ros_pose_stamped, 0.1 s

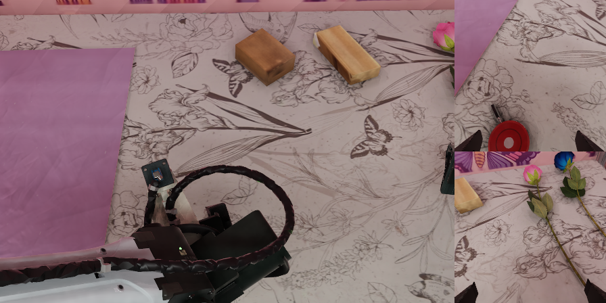R 374 -323 83, 89 -4 -46, -8 -99 -7, 92. L 269 94 79, 71 22 -67, 35 -93 6, 79. Camera -3 -1 703, 53 5 -85, 2 -100 -4
right_pose: {position: {x: 0.3735, y: -0.3230, z: 0.0826}, orientation: {x: -0.853, y: 0.052, z: -0.520, w: 0.011}}
right_gripper: {position: 0.0918}
left_pose: {position: {x: 0.2694, y: 0.0943, z: 0.0793}, orientation: {x: -0.896, y: -0.175, z: -0.405, w: 0.046}}
left_gripper: {position: 0.0788}

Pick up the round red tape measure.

left_pose: {position: {x: 0.2297, y: 0.0865, z: 0.0750}, orientation: {x: -0.877, y: -0.266, z: -0.382, w: 0.114}}
left_gripper: {position: 0.0781}
